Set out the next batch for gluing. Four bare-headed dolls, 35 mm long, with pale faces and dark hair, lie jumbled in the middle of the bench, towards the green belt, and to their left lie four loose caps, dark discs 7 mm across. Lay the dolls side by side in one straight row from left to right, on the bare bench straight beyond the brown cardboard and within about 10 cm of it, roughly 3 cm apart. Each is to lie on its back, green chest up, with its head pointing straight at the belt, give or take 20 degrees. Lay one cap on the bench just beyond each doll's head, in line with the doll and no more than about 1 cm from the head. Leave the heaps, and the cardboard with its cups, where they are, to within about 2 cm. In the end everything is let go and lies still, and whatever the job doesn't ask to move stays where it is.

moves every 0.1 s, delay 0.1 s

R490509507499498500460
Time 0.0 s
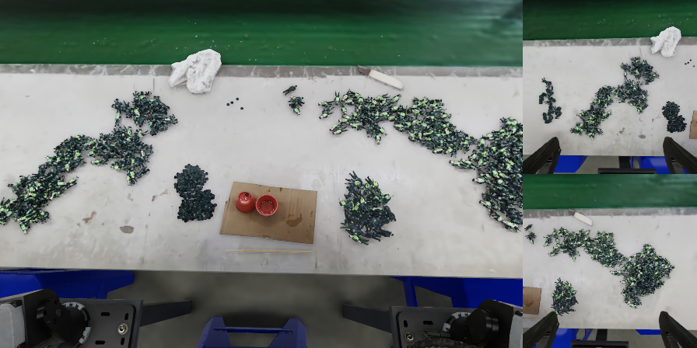C568 R591563310499590544600502497093 L413559313499588548600503497093

R479517513498495499460
R476520515498495499470
R475522519498495499490
R477522522499496499495
R473524524499495499500
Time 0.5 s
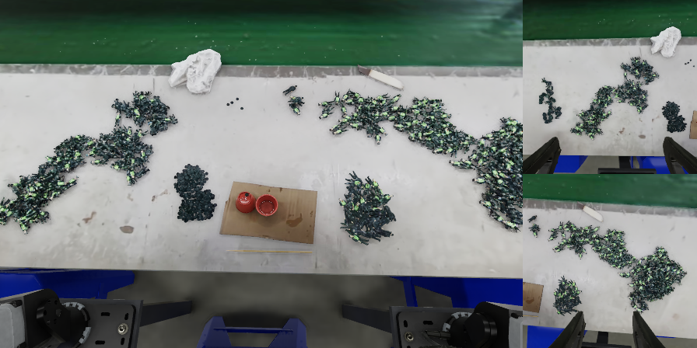C568 R582570313497591541600501506045 L413559313499588548600503497093

R481518519500497499500
R481517519500497499500
R478518520500497499500
R471524523499495499500
R478520518499496499500
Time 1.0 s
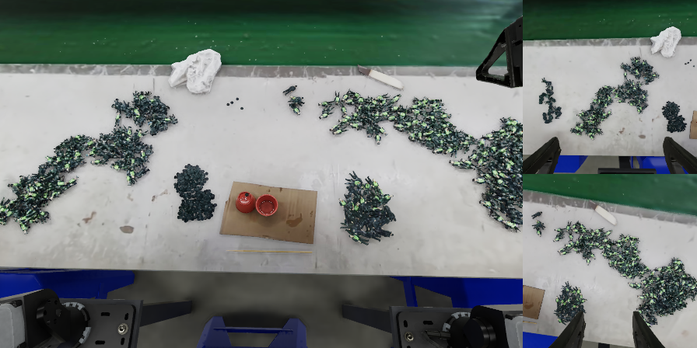C568 R573578320495593538599500514045 L413559313499588548600503497093

R480519518499497499500
R478519520500497499500
R471524522499495499500
R478520517499496499500
R479520517499496499500
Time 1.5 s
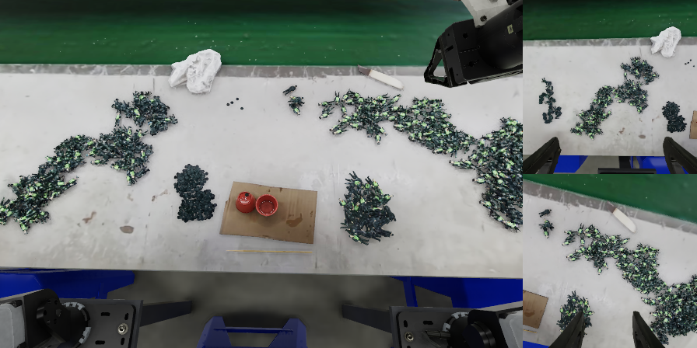C568 R562587327493594534598499522045 L413559313499588548600503497093

R477520518499496499500
R470524521498494499500
R477518517499496499500
R477514520501496500500
R475511522502495500500
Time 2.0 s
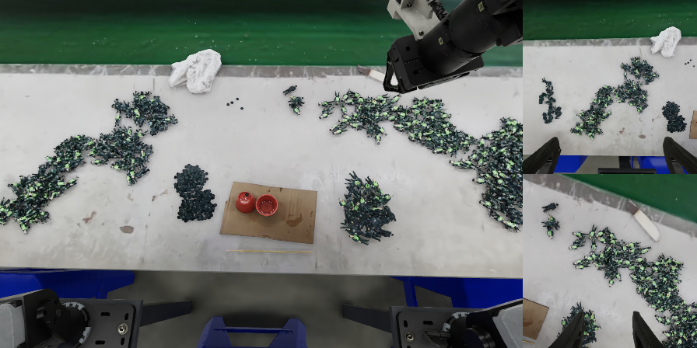C568 R554597332493596528596499529045 L413559313499588548600503497093

R469516526501494500500
R475514520500495500500
R476515519500495499500
R475514520500494499500
R468518524500493499500
